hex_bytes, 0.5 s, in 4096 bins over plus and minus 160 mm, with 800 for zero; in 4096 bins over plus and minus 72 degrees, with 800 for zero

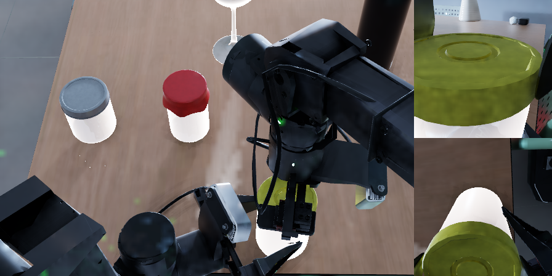R 69 592 334, 1 100 2, -18 2 -98, 75. L 60 653 331, 92 4 39, 39 1 -92, 70. Camera 705, -4 81 59, 100 5 0

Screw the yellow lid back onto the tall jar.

8188137F58058168839BD8018007FF7FB7F97F6A8B
